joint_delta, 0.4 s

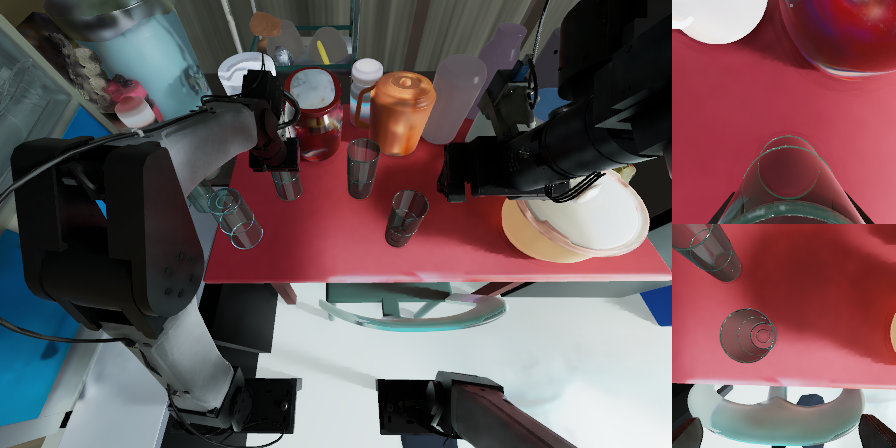R joints -7 76 88 -77 -6 -8, 284 -197 271, 43 5 -90, 4 -100 -3, 92. L joints -7 113 88 -36 -4 -5, 485 133 104, 48 1 -88, 0 -100 -1, 55. Camera 55 -5 553, 50 1 -86, 1 -100 -1

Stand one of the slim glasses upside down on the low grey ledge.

R619462280714546563500 L503496515484505500459
